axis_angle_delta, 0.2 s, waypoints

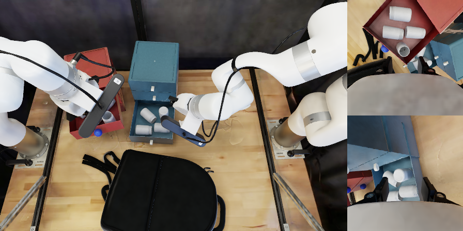R 85 -84 152, 43 37 -82, -30 -80 -52, 57. L 16 189 326, 21 -3 -98, 84 -51 19, 51. Camera -328 -54 946, 43 -1 -90, -4 -100 -1

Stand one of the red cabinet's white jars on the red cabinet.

right position: 0.3 2.2 -0.5; rotation: -0.64 -0.18 0.75 17.4; gripper: 5.6
left position: 1.5 -0.4 -3.1; rotation: 0.26 0.61 -0.75 10.6; gripper: 5.0
